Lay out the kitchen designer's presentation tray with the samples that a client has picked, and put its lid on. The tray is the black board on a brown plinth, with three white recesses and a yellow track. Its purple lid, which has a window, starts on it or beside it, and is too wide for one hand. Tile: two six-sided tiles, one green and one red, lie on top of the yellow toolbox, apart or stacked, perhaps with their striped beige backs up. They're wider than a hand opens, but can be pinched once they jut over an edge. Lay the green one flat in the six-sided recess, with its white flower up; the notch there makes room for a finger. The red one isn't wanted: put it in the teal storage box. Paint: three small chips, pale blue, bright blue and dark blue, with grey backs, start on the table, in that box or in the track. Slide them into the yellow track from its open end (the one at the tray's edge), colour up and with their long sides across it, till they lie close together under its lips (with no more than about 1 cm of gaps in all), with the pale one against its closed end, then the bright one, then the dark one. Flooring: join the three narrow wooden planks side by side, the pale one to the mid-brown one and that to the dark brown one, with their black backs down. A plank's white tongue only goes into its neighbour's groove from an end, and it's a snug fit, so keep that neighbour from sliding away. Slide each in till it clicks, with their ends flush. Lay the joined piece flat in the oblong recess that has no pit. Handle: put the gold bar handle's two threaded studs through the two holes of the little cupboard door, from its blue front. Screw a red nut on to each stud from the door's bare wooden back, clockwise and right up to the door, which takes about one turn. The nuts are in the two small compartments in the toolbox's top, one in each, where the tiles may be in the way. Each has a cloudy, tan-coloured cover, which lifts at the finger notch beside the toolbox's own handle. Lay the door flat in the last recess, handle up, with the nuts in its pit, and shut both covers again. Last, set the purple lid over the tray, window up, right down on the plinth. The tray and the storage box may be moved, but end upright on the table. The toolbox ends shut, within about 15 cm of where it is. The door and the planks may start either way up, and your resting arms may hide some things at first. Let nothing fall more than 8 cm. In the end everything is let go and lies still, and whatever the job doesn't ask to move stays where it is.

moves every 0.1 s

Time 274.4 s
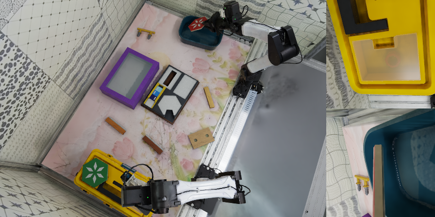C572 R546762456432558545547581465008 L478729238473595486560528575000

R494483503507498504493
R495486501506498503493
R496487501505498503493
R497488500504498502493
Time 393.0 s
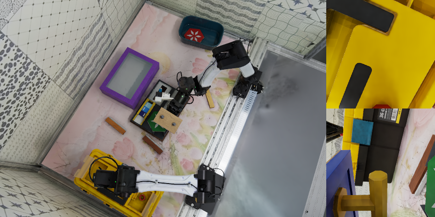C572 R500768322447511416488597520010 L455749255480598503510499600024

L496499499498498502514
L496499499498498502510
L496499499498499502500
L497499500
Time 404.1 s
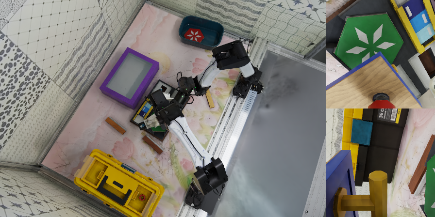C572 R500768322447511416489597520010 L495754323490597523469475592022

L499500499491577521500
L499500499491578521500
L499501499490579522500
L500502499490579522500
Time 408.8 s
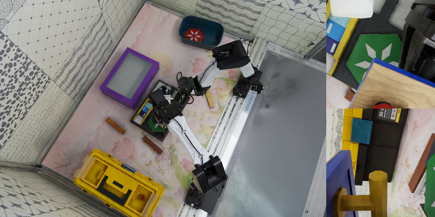C572 R500768322448511416489597520010 L494756324489597523599510505037

L499496501512412478500
L499495501512411478500
L499495501512411478500
L499495501512411478500
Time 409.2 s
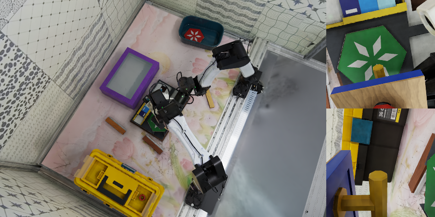C572 R500768322448511416489597520010 L494756324489597522570492571037

L499495501512412478500
L499495501512412478500
L499495501512412478500
L499495501512411479500
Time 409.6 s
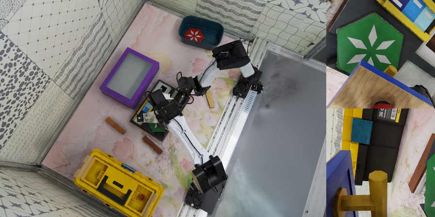C572 R500768322448511416489597520010 L495757324491597522492477597037

L499495501511411479500
L498495501509435485495
L498495500506459491495
L498495500504479497495
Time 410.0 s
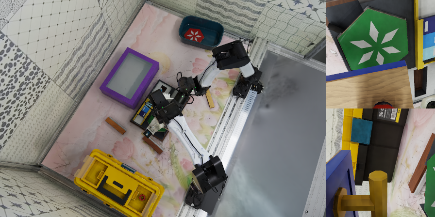C572 R500768322448511416489597520010 L495757324492597522427479566033

L498495501503489499495
L498495500502494500495
L498495500502496501495
L498495500502498502495
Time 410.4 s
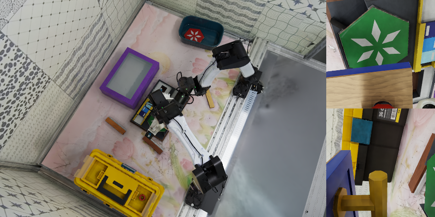C572 R500768322448511416489597520010 L495756324491597523423479560026

L499495500502500502495
L499497500501500501495
L499501499499501501495
L499502500499501501495
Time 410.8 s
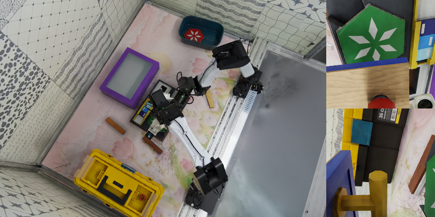C572 R500768322447511416489597520010 L495755324490596524422477559022

L499502500499501501495
L499502500499500500508
L499502500496522506500
L499502500494544512500
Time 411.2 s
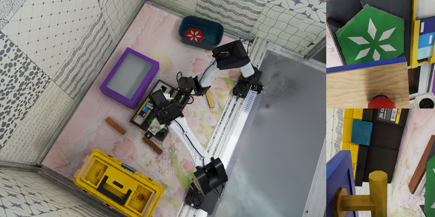C572 R500768322447511416488597520010 L495755324490596524428476566022

L499503500492561517500
L499503500491570519500
L499503500490575520500
L499503500490577521500
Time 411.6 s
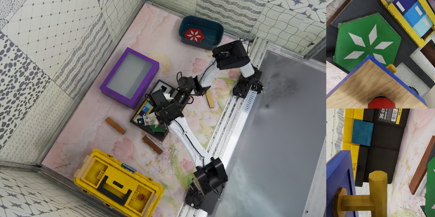C572 R499768322447511416488597520010 L495755324490596524487475596022

L499503500490579521500
L499504501490579521500
L499504501490580521500
L499504501490580521500
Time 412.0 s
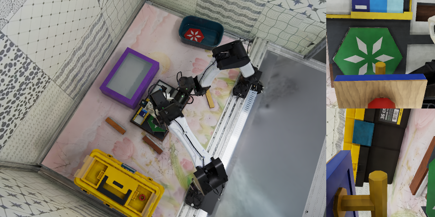C572 R499767322447510416487597520010 L494755324489596524560487579022

R501502499 L499504501490580521500
R501502499 L499504502490580521500
R501502500 L500505502490580520500
R501502500 L500505502490580520500
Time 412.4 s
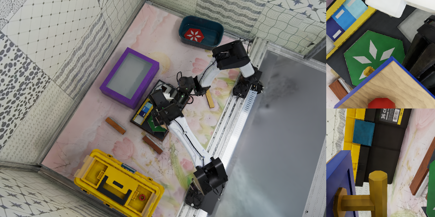C572 R499767322447510416487597520010 L494755324489596524597505526022

R501502500 L500505502490580520500
R500502500 L500505502490580520500
R500502500 L500505502490580520500
L500505502490580519500
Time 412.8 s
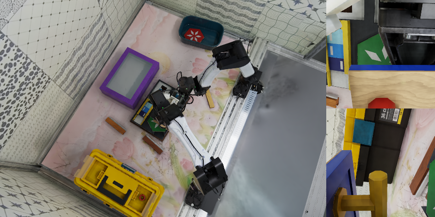C572 R500767322447510416487597520010 L494755324489596525585522452022

L501505502490580519500
L501505502490581519500
L500500500500500500500
L500500500500500500500
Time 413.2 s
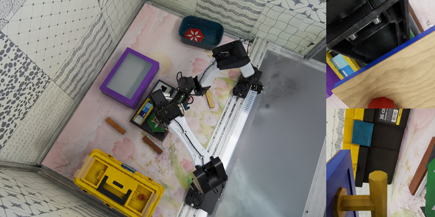C572 R499768322447511416488597520010 L494755325489596524542527413023

L500500500501493498500
hold
hold
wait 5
L501500501500501500515
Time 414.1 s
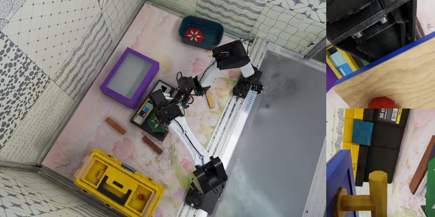C572 R500768322447511416488597520010 L494755325489596524545527415023

L501500501500501500515
L501500501500501499509
R500497500 L502500501
R499496500 L502500501
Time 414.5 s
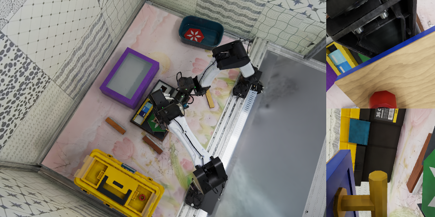C572 R500769322447512416490597520010 L493755325487596524544527414037

R499496500 L502500501
R500496500 L502487499505500501500
R499496500 L503475498508500503500
R499497500 L500470487510492503500
R500497500 L497472478510484501500
R500497500 L494483466507473497500
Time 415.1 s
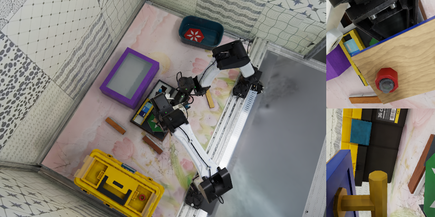C572 R500768322447511416489597520010 L493746321481593532549537421037

L491494458504464493500
L490500453503459490500
L489501451503457490500
L489500451503456491500
